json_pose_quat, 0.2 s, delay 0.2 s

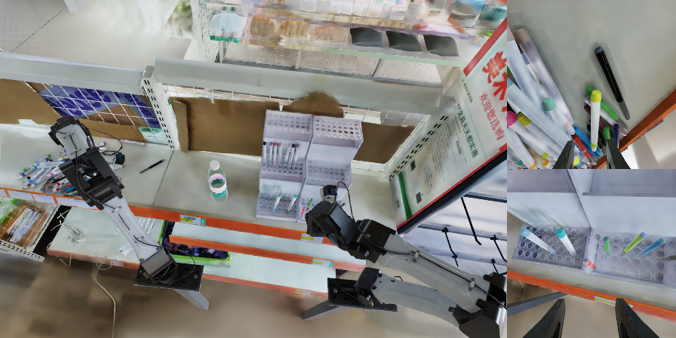R 185 -135 147, 61 23 -76, 14 -97 -19, 48. L 314 656 63, -6 16 -99, -94 -34 0, 30. Camera -157 44 926, 54 3 -84, 9 -100 2
{"right": {"position": [0.185, -0.135, 0.147], "rotation": [0.112, -0.938, -0.035, -0.327], "gripper": 0.048}, "left": {"position": [0.314, 0.656, 0.063], "rotation": [0.048, -0.816, 0.572, 0.067], "gripper": 0.030}}

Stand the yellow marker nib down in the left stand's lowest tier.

{"right": {"rotation": [0.112, -0.938, -0.036, -0.327], "gripper": 0.049}, "left": {"position": [0.310, 0.658, 0.058], "rotation": [0.038, -0.811, 0.580, 0.074], "gripper": 0.031}}
